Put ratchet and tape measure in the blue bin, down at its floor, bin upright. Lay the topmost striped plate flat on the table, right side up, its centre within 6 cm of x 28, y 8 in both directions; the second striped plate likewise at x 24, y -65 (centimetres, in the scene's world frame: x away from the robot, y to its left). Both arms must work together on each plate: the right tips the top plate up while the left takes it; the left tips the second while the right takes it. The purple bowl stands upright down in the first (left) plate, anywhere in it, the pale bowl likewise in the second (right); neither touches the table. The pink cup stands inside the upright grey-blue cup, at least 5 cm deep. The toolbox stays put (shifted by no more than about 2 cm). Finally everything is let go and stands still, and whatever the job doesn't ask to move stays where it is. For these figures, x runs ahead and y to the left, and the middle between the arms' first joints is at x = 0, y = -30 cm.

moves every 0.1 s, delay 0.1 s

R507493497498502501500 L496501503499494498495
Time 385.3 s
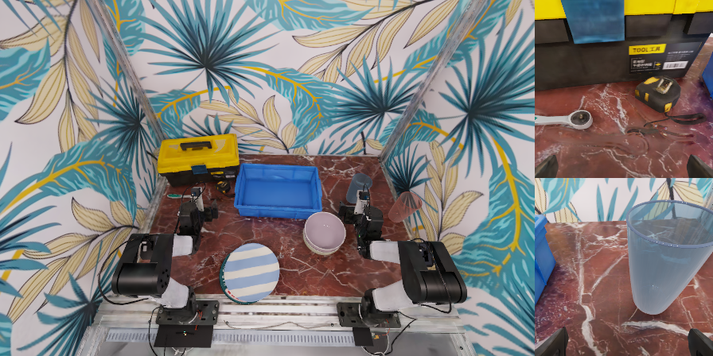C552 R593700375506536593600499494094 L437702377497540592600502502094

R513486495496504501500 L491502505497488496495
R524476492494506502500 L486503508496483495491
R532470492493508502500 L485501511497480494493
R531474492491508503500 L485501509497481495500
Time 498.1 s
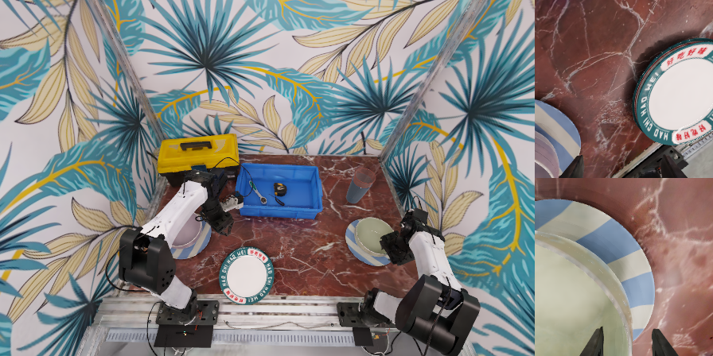C552 R616705323510599512534508406040 L464688337516598486571479432056

R495460493501501500511
R494467490499501501506
R493479489498501501505
R494485491
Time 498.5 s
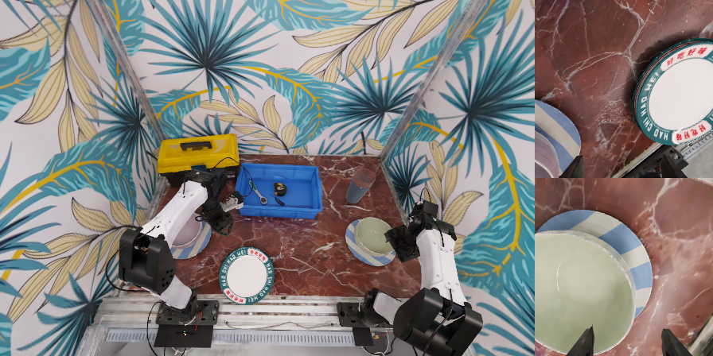C552 R616694323511598515534511407053 L464688337516598486571479432056

R496490494
R497493497
R498495499
R499496500
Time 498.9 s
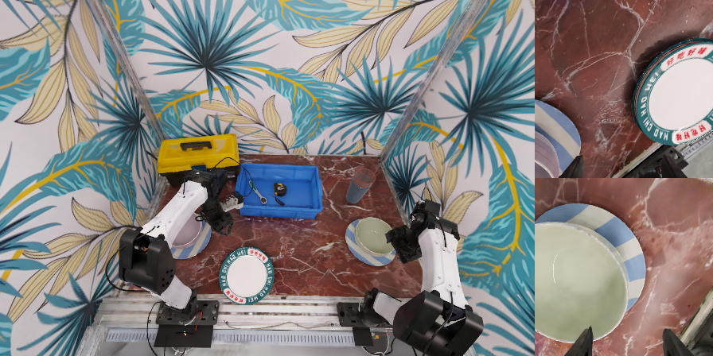C552 R615691321510599512534508406055 L464688337516598486571479432056

R499495501
R499495501
R499496501
R500497501
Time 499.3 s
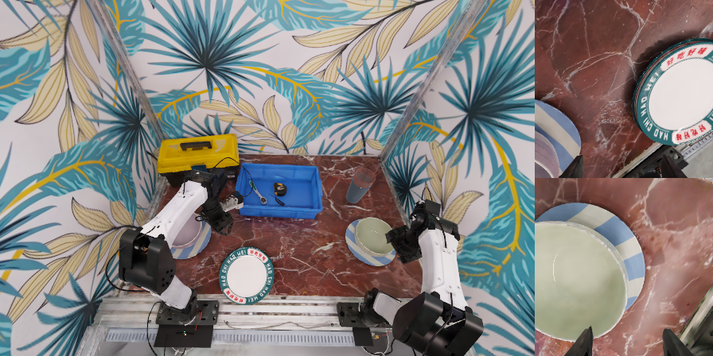C552 R615690321510599513534509406055 L464688337516598486571479432056

hold
hold
hold
hold
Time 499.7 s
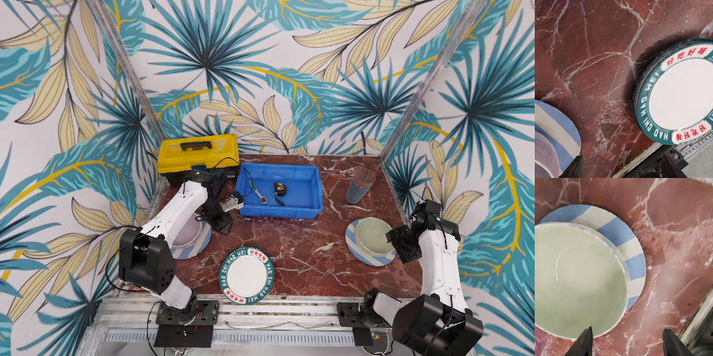C552 R615690321511599513534509406055 L464688337516598486571479432056

hold
hold
hold
hold
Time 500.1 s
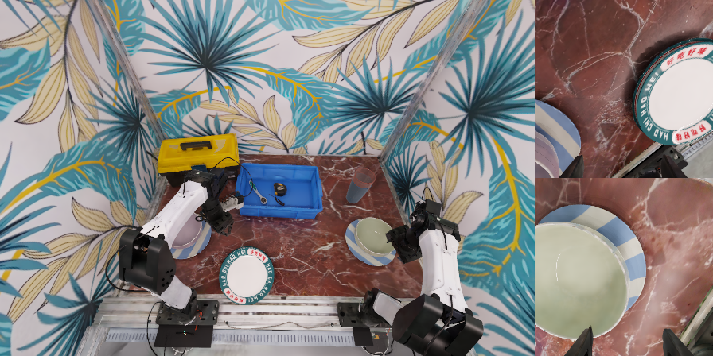C552 R615690321511599513534509406055 L464688337516598486571479432056

hold
hold
hold
hold
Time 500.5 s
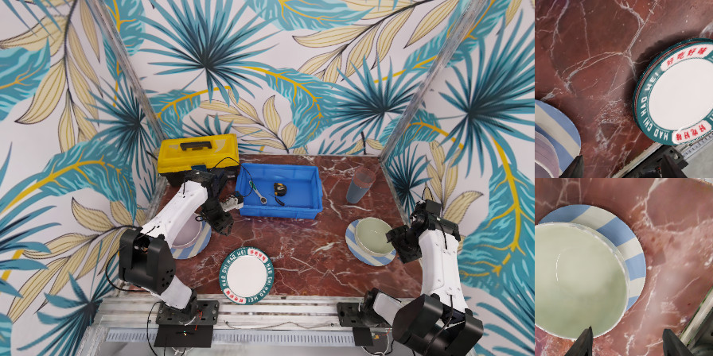C552 R615690321511599513534509406055 L464688337516598486571479432056

hold
hold
